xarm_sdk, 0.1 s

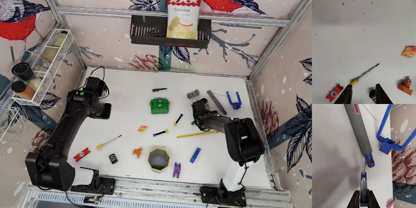R 401 -306 46, 49 -66 -57, 0 -66 75, 9. L 288 280 193, 26 0 -96, 0 -100 0, 31. Camera -92 14 935, 53 3 -85, 8 -100 1
right.set_servo_cartesian([401.2, -306.1, 46.2, 127.4, -18.9, 22.9])
right.set_gripper_position(90)
left.set_servo_cartesian([287.5, 280.4, 193.0, 179.8, -15.2, -0.2])
left.set_gripper_position(292)

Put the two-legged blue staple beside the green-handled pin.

right.set_servo_cartesian([408.0, -303.5, 43.7, 124.7, -19.9, 23.6])
right.set_gripper_position(0)
left.set_gripper_position(298)
